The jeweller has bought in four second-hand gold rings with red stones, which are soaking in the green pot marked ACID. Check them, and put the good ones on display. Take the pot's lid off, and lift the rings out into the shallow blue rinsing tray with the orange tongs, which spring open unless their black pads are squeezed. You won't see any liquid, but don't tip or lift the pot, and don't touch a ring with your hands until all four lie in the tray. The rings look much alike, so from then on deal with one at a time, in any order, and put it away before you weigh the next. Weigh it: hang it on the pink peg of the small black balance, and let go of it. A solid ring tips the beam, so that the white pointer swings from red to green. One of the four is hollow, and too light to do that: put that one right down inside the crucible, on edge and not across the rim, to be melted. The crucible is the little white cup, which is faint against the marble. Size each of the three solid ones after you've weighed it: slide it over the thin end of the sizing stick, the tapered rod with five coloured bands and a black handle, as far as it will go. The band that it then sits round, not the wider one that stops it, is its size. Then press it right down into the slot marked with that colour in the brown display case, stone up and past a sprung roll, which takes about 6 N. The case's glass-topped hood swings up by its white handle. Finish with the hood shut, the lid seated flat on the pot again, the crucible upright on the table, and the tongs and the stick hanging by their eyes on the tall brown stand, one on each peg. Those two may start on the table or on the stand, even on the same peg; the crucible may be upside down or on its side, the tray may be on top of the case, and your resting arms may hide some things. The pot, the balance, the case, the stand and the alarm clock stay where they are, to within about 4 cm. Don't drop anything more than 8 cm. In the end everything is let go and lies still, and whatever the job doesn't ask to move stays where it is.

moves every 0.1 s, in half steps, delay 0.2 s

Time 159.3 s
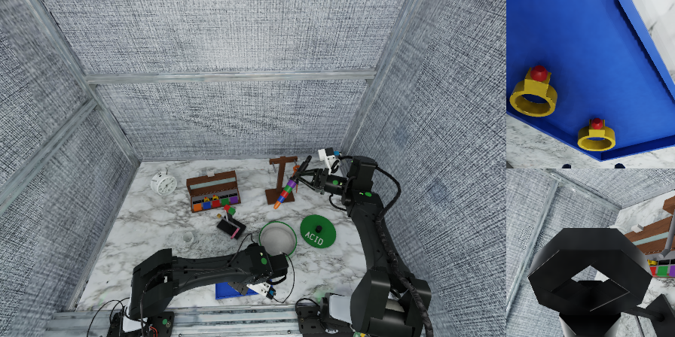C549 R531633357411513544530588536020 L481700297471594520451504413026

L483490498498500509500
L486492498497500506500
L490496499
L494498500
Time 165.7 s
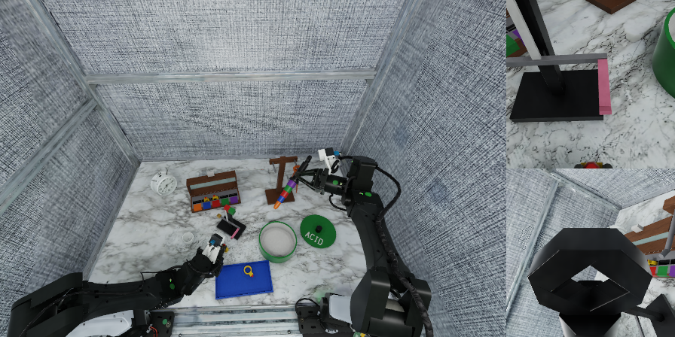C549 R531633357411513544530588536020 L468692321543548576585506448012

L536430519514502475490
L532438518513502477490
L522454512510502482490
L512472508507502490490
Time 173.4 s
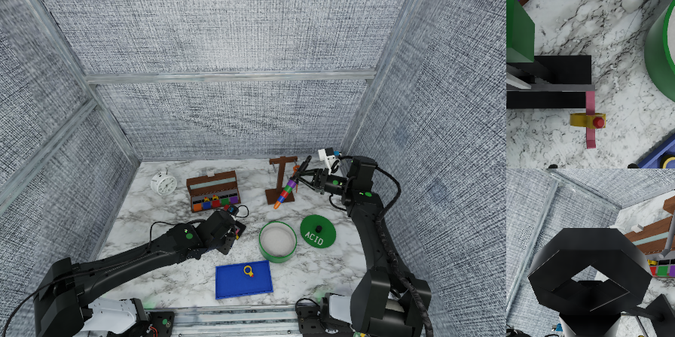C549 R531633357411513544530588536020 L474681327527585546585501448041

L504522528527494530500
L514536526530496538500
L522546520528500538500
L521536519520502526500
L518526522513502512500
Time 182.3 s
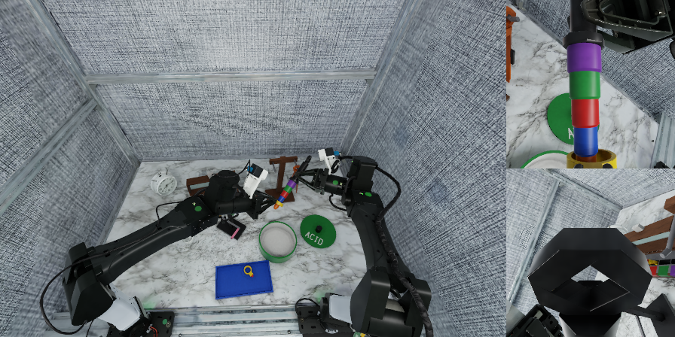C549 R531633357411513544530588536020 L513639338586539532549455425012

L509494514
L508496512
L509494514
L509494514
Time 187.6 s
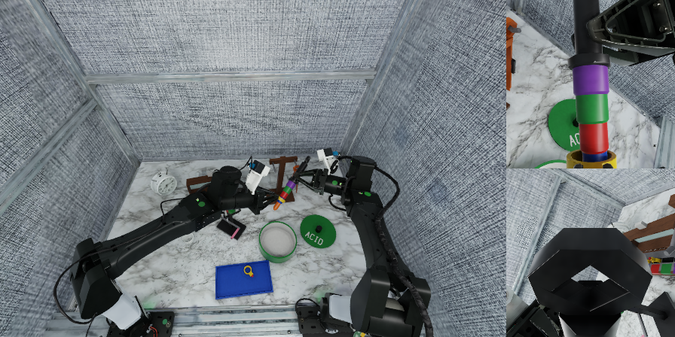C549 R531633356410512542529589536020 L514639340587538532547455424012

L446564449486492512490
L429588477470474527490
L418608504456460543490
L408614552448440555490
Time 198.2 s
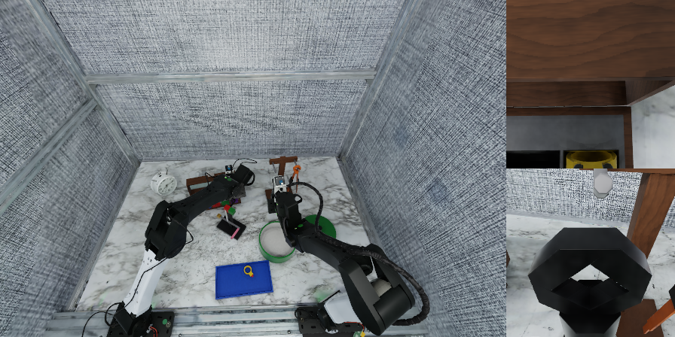C549 R518671369486535593599497516020 L471700387487584553597501524012

R498464520515506508490
R501470514512506505490
R502478510507504504490
R502490504
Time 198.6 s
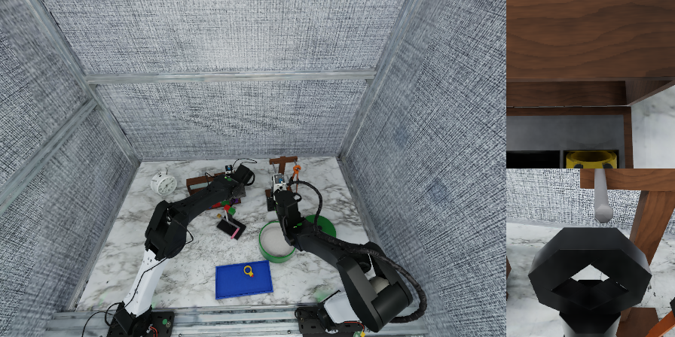C549 R518669371486531594599498515020 L471700387487584553597501524012

hold
R501504499
R501506499
R500506497
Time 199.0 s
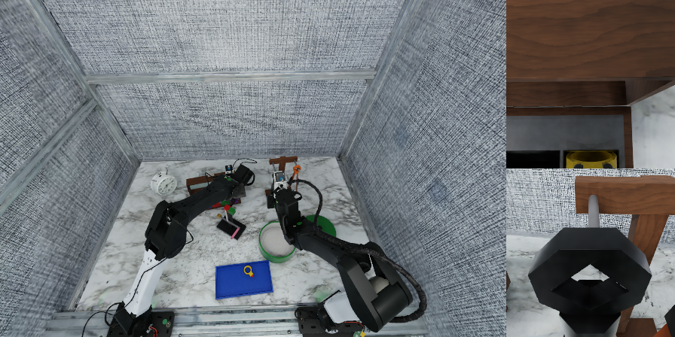C549 R518666372487528595599499514020 L471700387487584553597501524012

R500506497
R500506497
R500506497
R500506497
R500504497
R500504497
R501506499
R499504499
R499504499
R499506499
R500504500
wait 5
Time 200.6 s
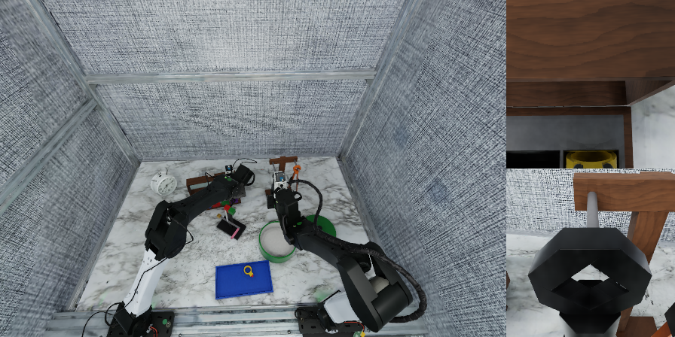C549 R518667372487528595599499514020 L471700387487584553597501524012

R500502503 L500500500500500500515
R502502504 L500500500500500500515
R501502511 L500500500500500500513
R499498516 L499496501
R498494520 L495470485499498504500
R498486523 L491446465495498506500
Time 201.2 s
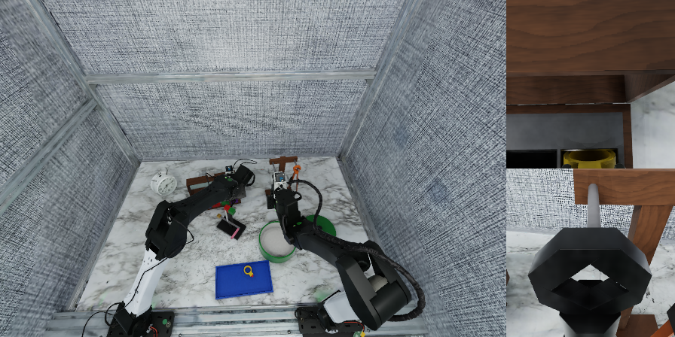C549 R518668372487530595599499514020 L471701387487585552597500523026

R500482518506502503490 L498422458493506507500
R499482513506502503490 L506400454495514506500
R498484509506502503490 L511372446493538502500
R499482507506502503490 L512354436490556499500
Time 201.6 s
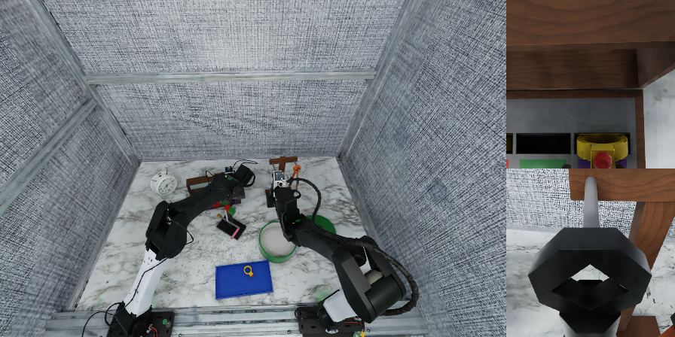C549 R518670375487531594599499514020 L470699383484587547597505523026

R499480507506502503490 L502342413490566502500
R499480507506502503490 L497346393492570506500
R499482507506502503490 L490366370495570517500
R500488506 L491386355499570526500
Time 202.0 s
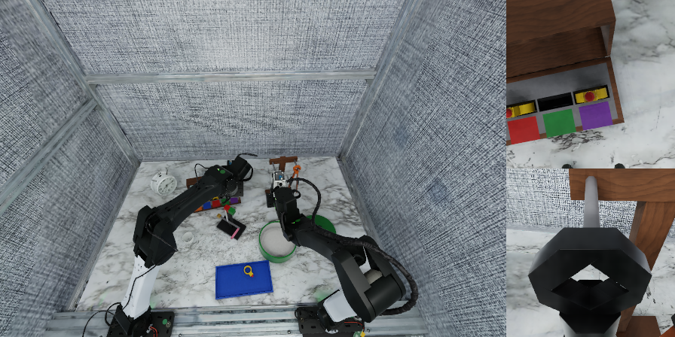C549 R518669375487531594599499514020 L472680375496589546600505501026

R500492503 L492418347499576540500
R501496501 L491442349501582550500
R501494501 L486474366503586559500
R500496500 L481496381505586566500
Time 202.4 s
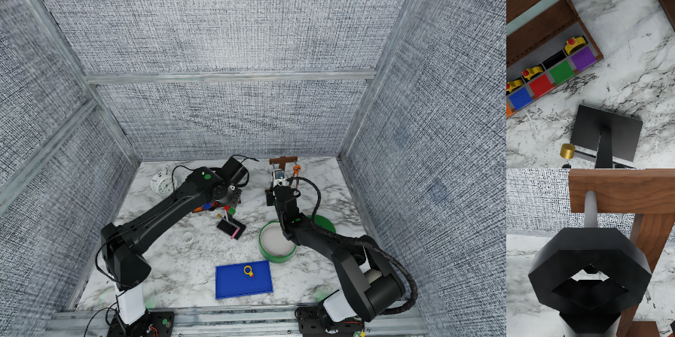C549 R518668375488529595599499513020 L474663353503589545593514466026

L481514402505584569500
L484522413505584569500
L489528423505582569500
L493528430505584569500
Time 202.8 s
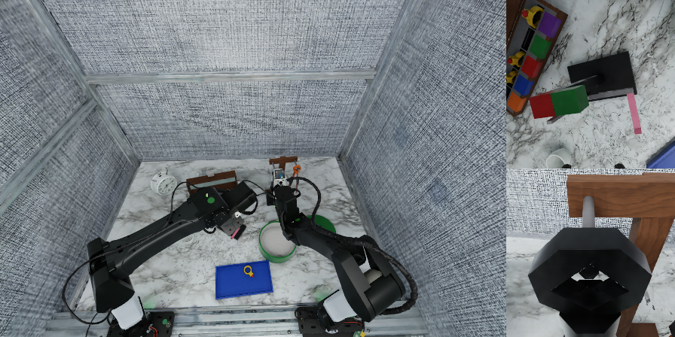C549 R518667376488529595599499513020 L475664333496590543562536430026

L499530435504584568500
L505538440502586569500
L512554441498586571500
L515566441494588575500
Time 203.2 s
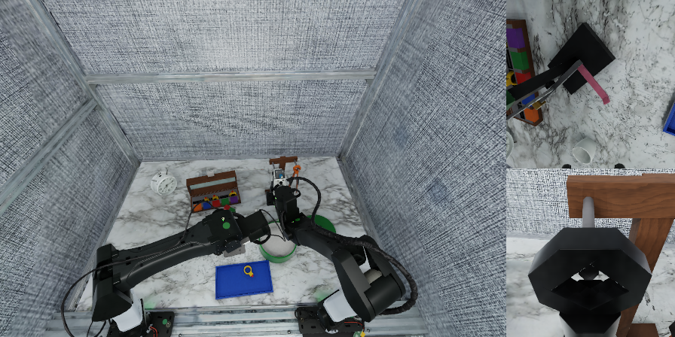C549 R518667376488528595599499513020 L478670320489588546514547413026

L521576438484590572500
L525580436475592569500
L532586435463586559500
L542590430450582549500
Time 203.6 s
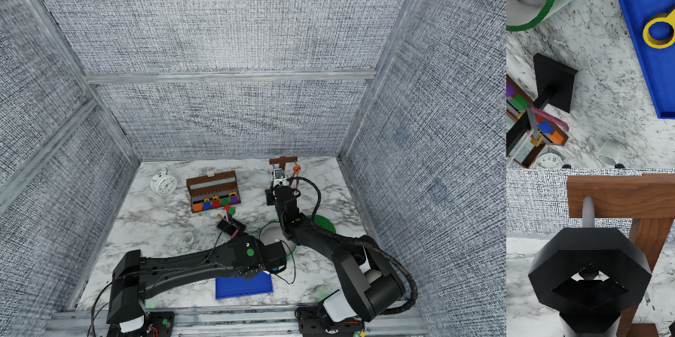C549 R518667376488528595599499513020 L484681309482586547461538416026

L544574445452556532500
L540560461459534519500
L519532476474518511500
L499512483485512508500
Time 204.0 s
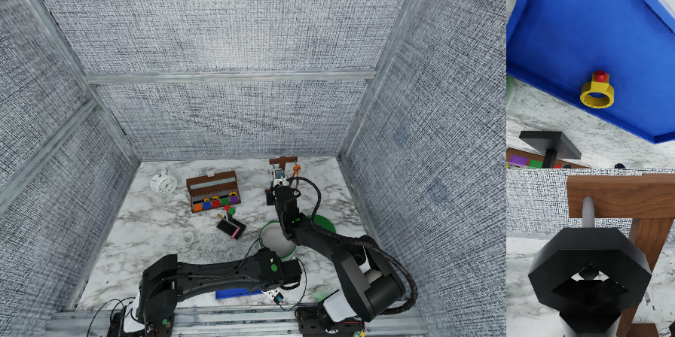C549 R518667376488528595599499513020 L492696300477590536429510430026

L487500488490508508500
L485496492495506506500
L485494492496504507500
L484494494497502506500
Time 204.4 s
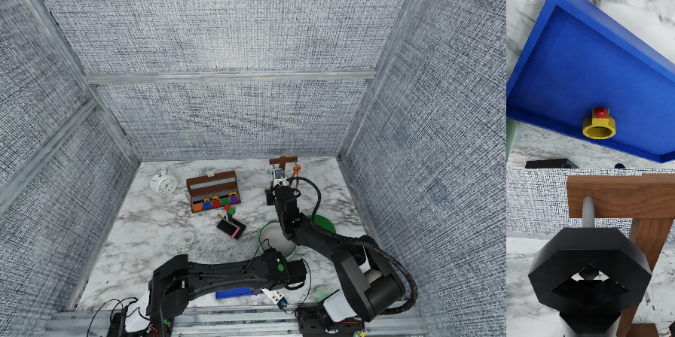C549 R518667376488528595599499513020 L495699298478593531425504434026

L486494495497502506500
L487496496
L491496498
L494496497
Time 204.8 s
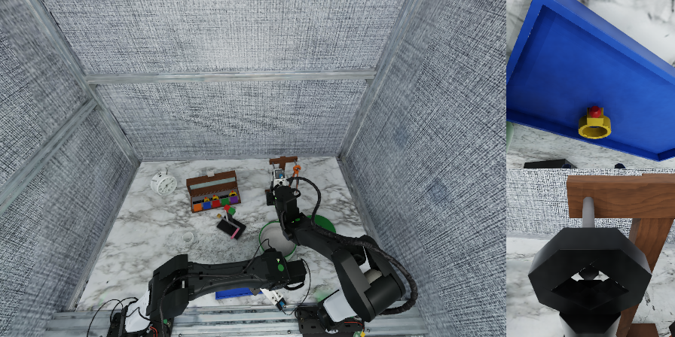C549 R518667376488528595599499513020 L494699298477593530424502434026

L496496499
L496496499
L497496500
L500496500
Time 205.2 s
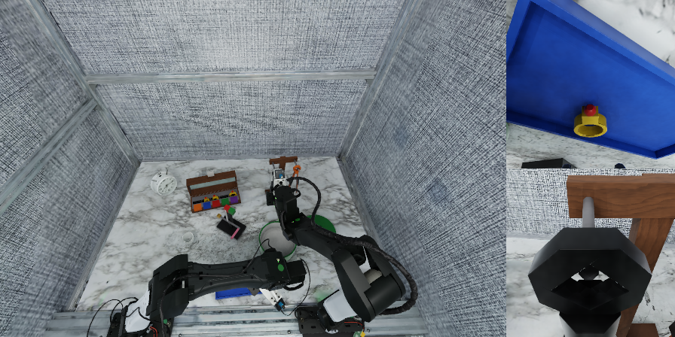C549 R518667376488528595599499513020 L494699298475592529424500435026

L503494500
L503494500
L501496501
hold
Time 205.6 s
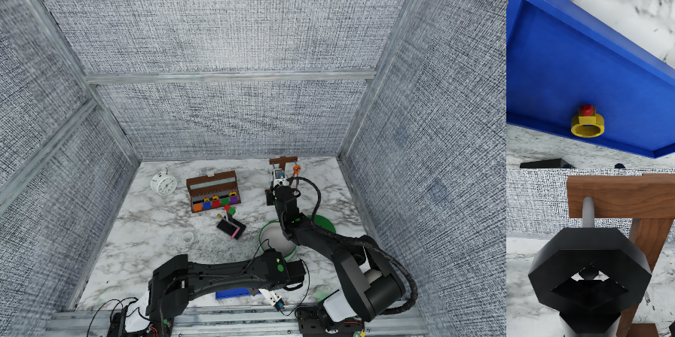C549 R518667376488528595599499513020 L493699298475592529424500435026

hold
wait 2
R498502511 L506518505500502497500
R494504522503498500490 L512534511503504494500
R492508530 L511546515503502494500
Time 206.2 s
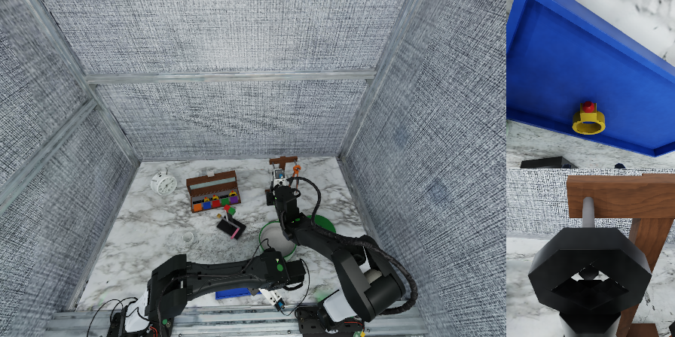C549 R518667376488528595599499513020 L493699298476592529424501435026

R493510537501500499490 L509550516503502494500
R495502530 L509544516
R495500520 L507540517503500497500
R498498511 L505536512501498499500
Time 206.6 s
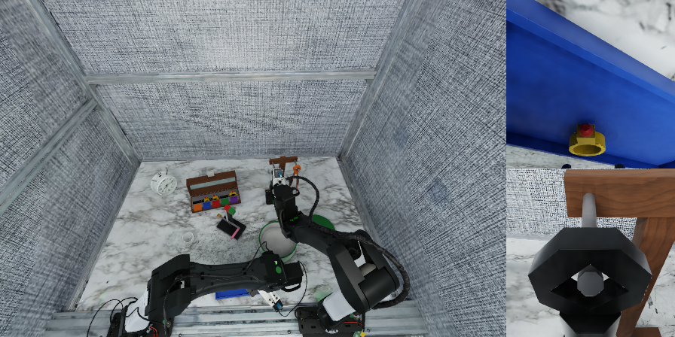C549 R517669378488528595599499512020 L493704298476593529423501436026

R498498511 L501536511501498501500
R498498511 L499532510
R499498510 L499530510
R499498507 L501526511
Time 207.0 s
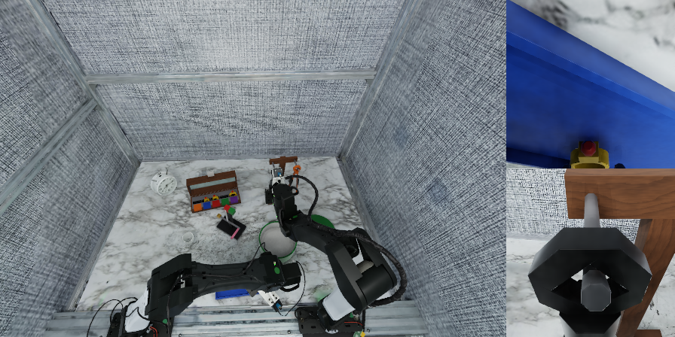C549 R517669379488529595599499512020 L493707298478593530423502436026

R500498503 L499526510
L498526509
L498526509
L498524509
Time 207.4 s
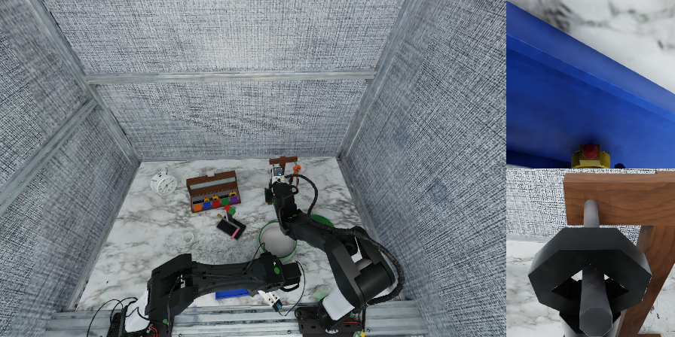C549 R517669380488528595599499512020 L493707298478593530423503436026

L497516506
L499506504
hold
hold
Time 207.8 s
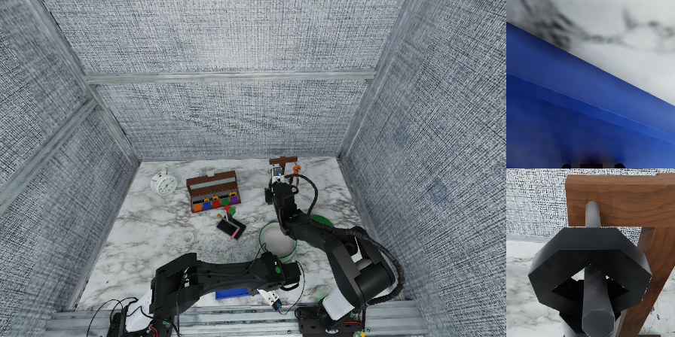C549 R517669380488528595599499513020 L493710299476593529424501435026

hold
hold
hold
R500500500499500501540 L500498500500500500474
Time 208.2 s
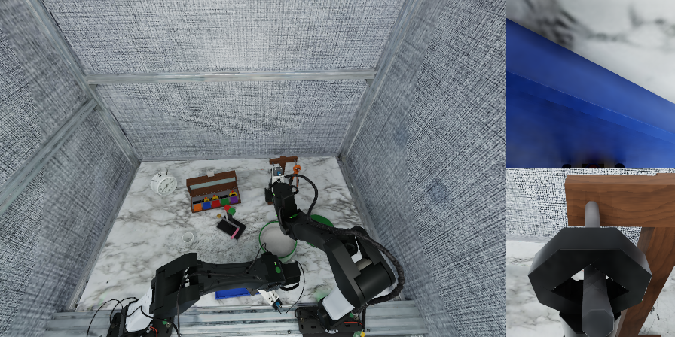C549 R517669380488528595599499513020 L493710299476592530424501435026

R500500500499500501540 L500498500500500500474
R500502500499500501534 L499500499499500501489
R500504500497500500505 L500500500499500501489
R500506497 L500500500500500500489
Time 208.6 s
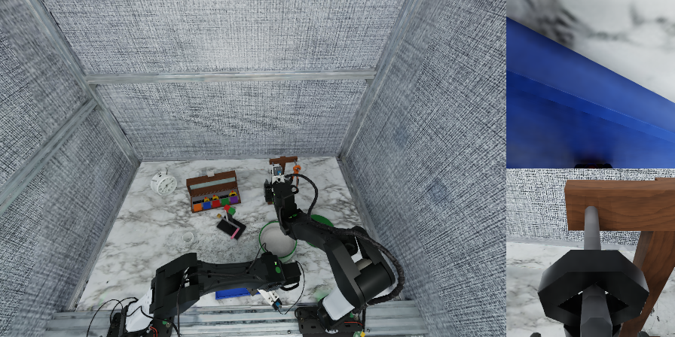C549 R517668381488527595599499513058 L493710300476592530424501435012

R500506497 L500498500
R500506497
R501506499 L499500499
R501506499 L500498500
R501506499
R501504499 L499464499500496500490
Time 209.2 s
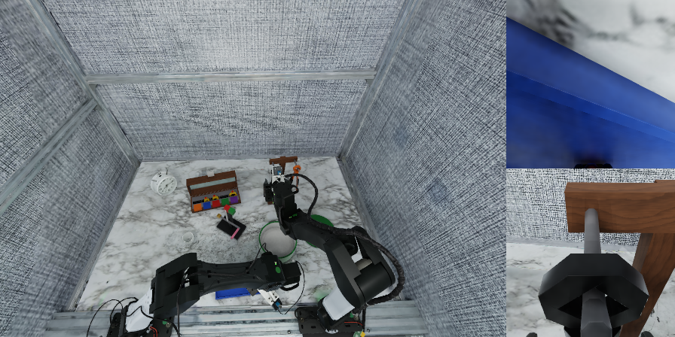C549 R517668381488527595599499513061 L493710300476592530424501435012

L497430497501490499490
L510412509515470471490
L522404520528450445490
L511412529534436423490
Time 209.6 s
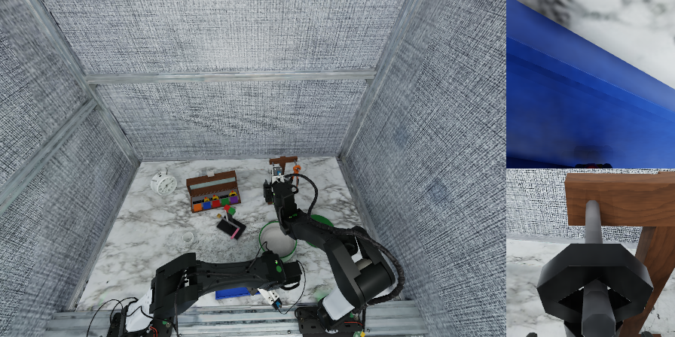C549 R517669380488529595599499513061 L493707300475592530425501434012

L512424538539428409490
R505500470 L505440542537426405490
R512502438501504501500 L508446545534426402490
R516522401494502497500 L510446546530430398490
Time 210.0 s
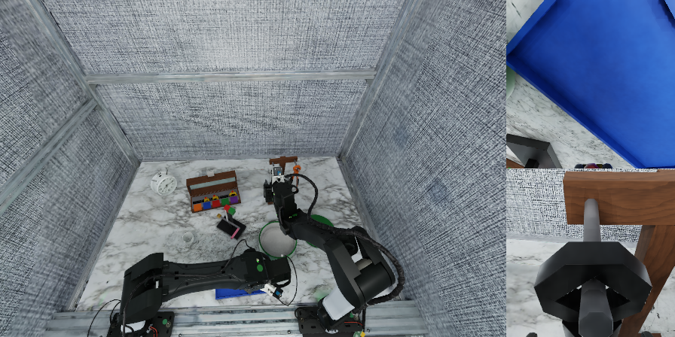C549 R517669380488529595599499513061 L489697302491592538449529419012

R516540383487500491500 L510440546528430394490
R528568388463496478500 L511434548527432390490
R547594397442494466500 L514430545525434388490
R573604407421498462500 L514428545521438384490
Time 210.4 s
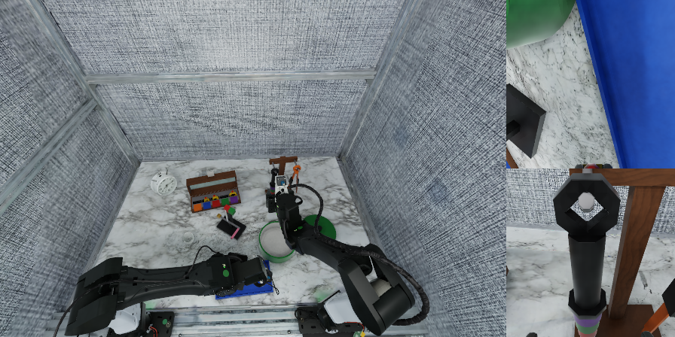C549 R519670367487531594599499514061 L483695306510586551491551415012

R589614407407498460500 L511424545518440382490
R601600411398502467500 L508420545515442379490
R606588407393504476500 L508414542513444375490
R607582399390508487500 L508412539510450372490
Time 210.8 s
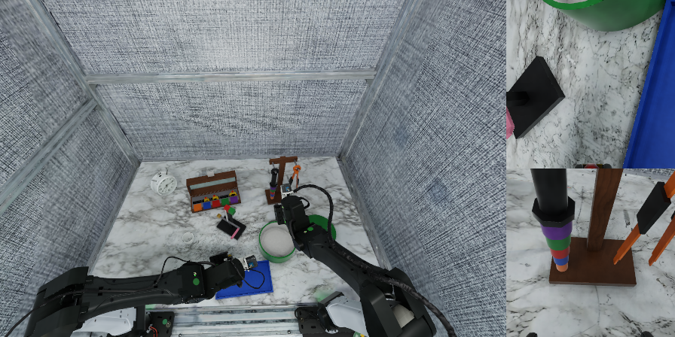C549 R529679357495560580599490514061 L477692310528573562537552423012

R605586392385512496500 L503408538507454369490
R598582391387518506500 L505412537506464379490
R591570396392522516500 L505414534505472386490
R581558422415524517500 L515430540508484419490
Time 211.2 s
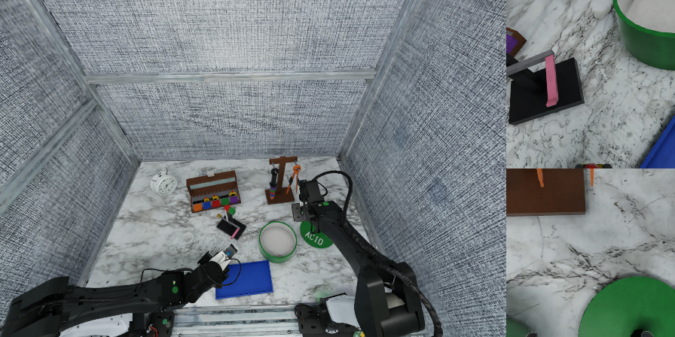C549 R548685352505589546599492506061 L472689314541556572573527438012

R574548445433524518500 L525446547510494444490
R537536453454512512500 L533452544511500464490
R509524457468502509500 L531462531509504475490
R489516455478494507500 L532454524510504477490
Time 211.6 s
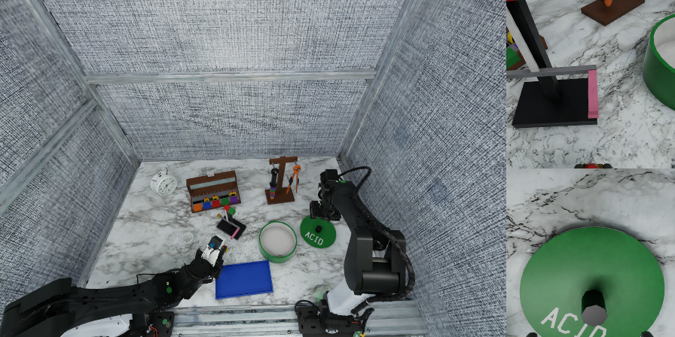C549 R565692348503599513599498488061 L469688320544545578585507448012

R484514461481492507500 L534448525510504477490
R485512465483492504500 L534446522510504477490
R487512467483492504500 L535440518511504475490
R490512472486494504500 L535438512514504475490
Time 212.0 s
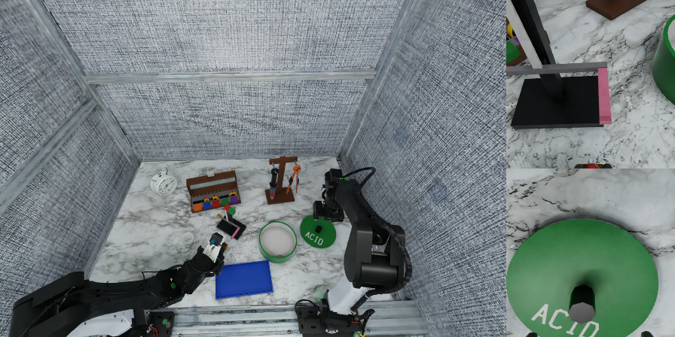C549 R566693346501600507599500486061 L469691323543547577586506449012

R492512479489496503500 L533440511513504477490
R494510486492498500500 L533440511513504477490
R495508490 L533442511513504477490
R498506496 L529446510512504478490
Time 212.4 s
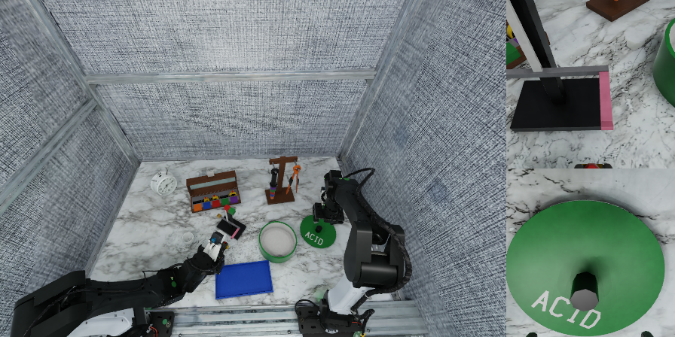C549 R565693343500600503599500488061 L469691323543546577586505449012

R503504497 L522458506510504482490
R504504498 L516470503508502488490
R503502500 L509478502505502491490
R503502500 L504486501503500494490
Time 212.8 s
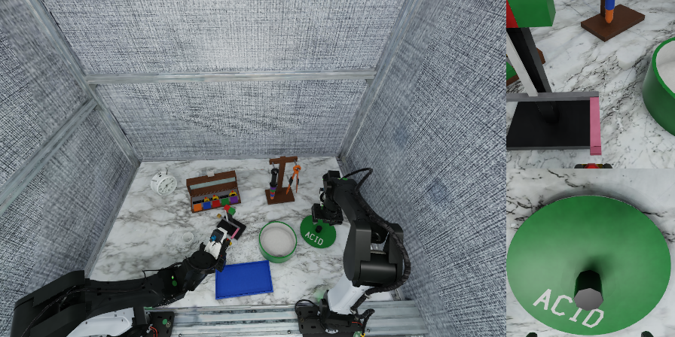C549 R565694343500600501599501489061 L472686324547540578585502448012

R503502500 L501494501
hold
hold
hold
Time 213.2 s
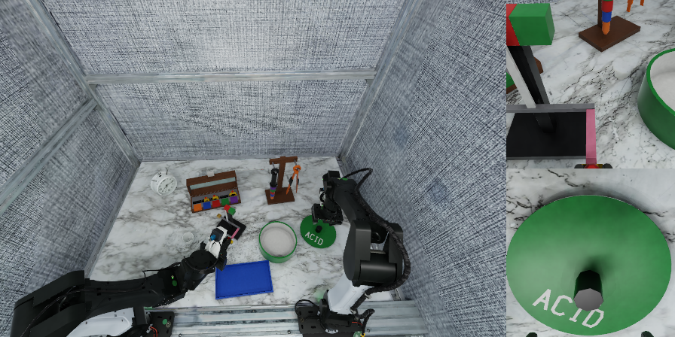C549 R565694343500600501599501489061 L473684325549538579585500447012

hold
R500520508504500501489 L503500503
R502538518508500500489 L506500505499502501490
R502552515508500500493 L509500511
R501552517507500498500 L511502512499502501490
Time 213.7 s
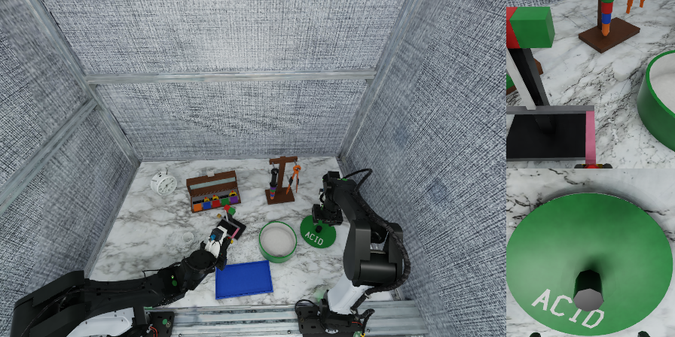C549 R565696342500600500599501489054 L474683325549537579585500447012

R502540515508500500500 L511510518
R502530518507500501500 L513514525500500503490
R501526511506500500500 L514516532
R500526508503500500500 L517516534
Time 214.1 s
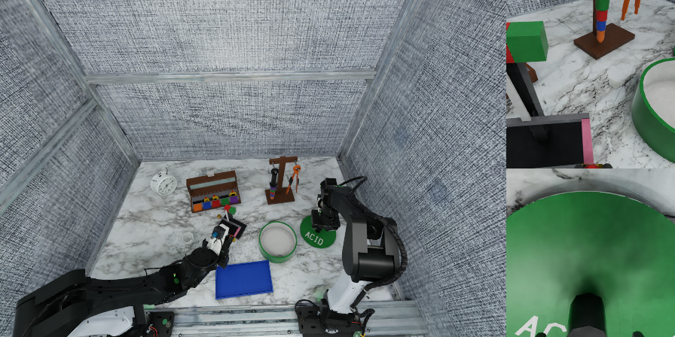C549 R565704341500600499599500489051 L476682326550537578584498446012

R500518506 L513524528
R500508508 L507534519499500504490
R501500511 L500532508
R500498508 L499522504
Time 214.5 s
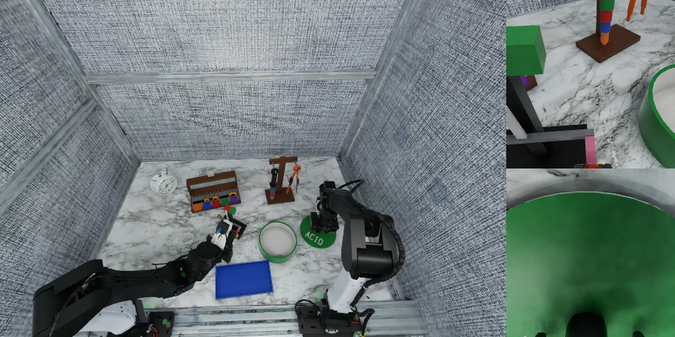C549 R565708341499600499599500489051 L478684331550537579585499447012

R500498506 L497512503
L497512503
L496514502
L496516502
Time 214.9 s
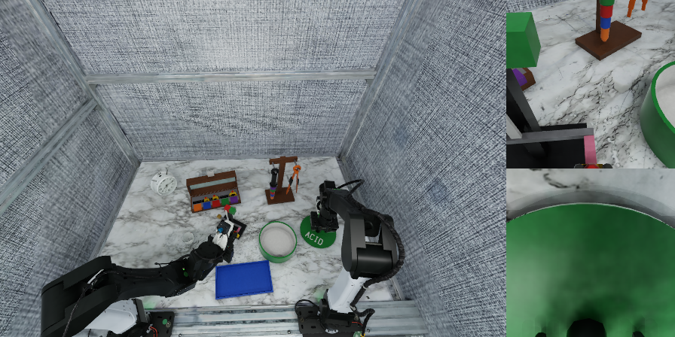C549 R565708342500600500599500489051 L478686332550537579585499447012

L496514502
L496512502
L497506500
L497506500
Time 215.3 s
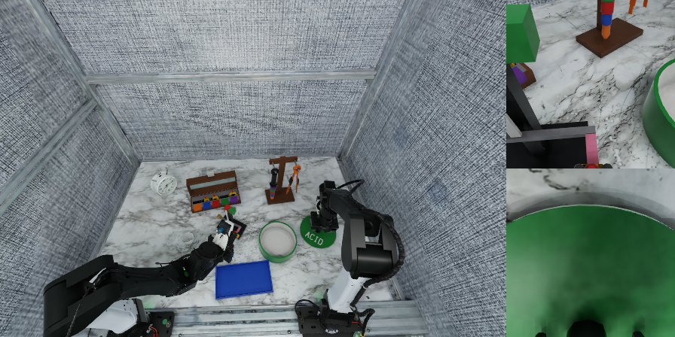C549 R565708342500600501599500489051 L478687332549538579585500447012

L499506499
L499504499
L497504497
L497504497
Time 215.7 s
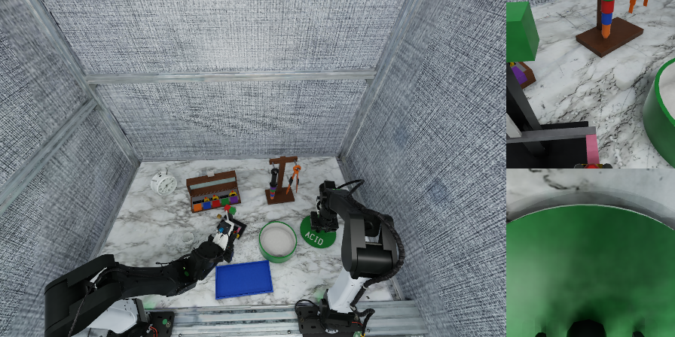C549 R565708342500600501599500489051 L478687332549538578585500447012

L499502499
hold
L497502497
L499502499
L497504497
L499502499
L499502499
L499502499
L499502499
L499502499
L499502499
L499502499
L499502499
R500500500500500500460 L499502499500500500524
R500500500500500500460 L499502499500500500524
R500500500500500500468 L499502499500500500520
R500500500500500500477
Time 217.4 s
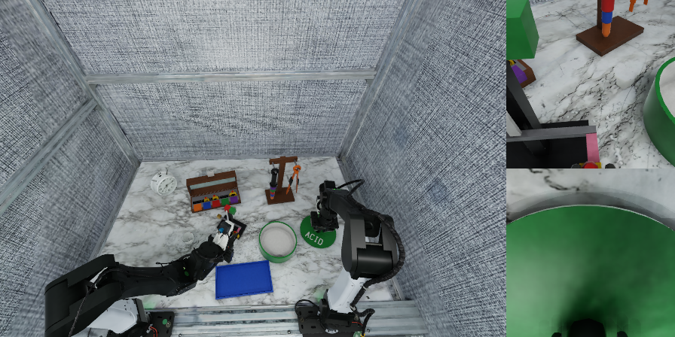C549 R565708342500600501599500489028 L478688332549538578585500447025

R500500500500500500477
R500500500500500500477
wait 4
R501492493497500500490 L483512482490498508500
R501482487494500500490 L467526465482496517500
R496464483492504503490 L458530457465494527500
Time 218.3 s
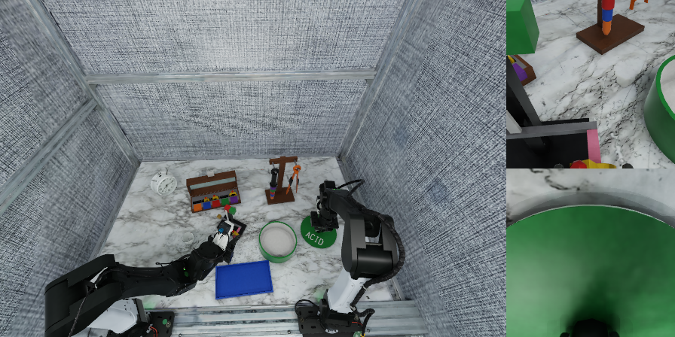C549 R565708342500600501599501489023 L478688332549539578585500447035

R492446482492508503490 L461532454449494535500
R481414488496522513490 L470520465442492537500
R471392493500534521490 L480504468440492537500
R437384486500520524490 L480502468437494537500
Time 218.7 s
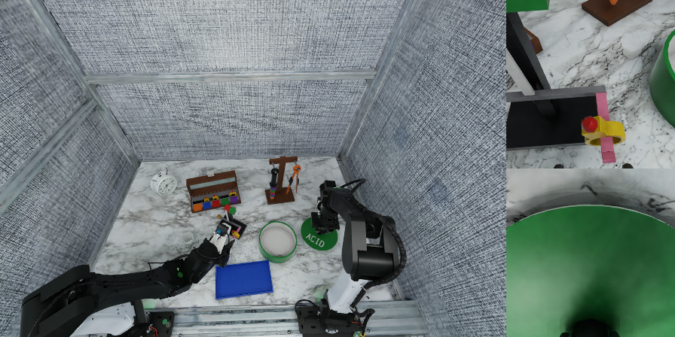C549 R564704339499600496599501487023 L473689327543553573586502449035

R411388476497504527490 L475502464435494539500
R382416467497466516490 L488492484445494531500
R364436463499438507490 L503480500456494525500
R358458464504418496490 L500490500468494517500
